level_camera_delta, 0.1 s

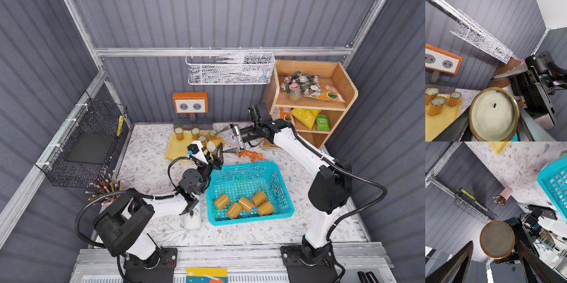R 24 589 478, -94 33 -10, 30 63 -71, 72. L 4 595 468, 38 -23 90, 77 -47 -44, 50. Camera 873, -1 77 63, 100 1 0

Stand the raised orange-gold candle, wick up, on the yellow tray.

R502509505500504497500 L500496497501500499458
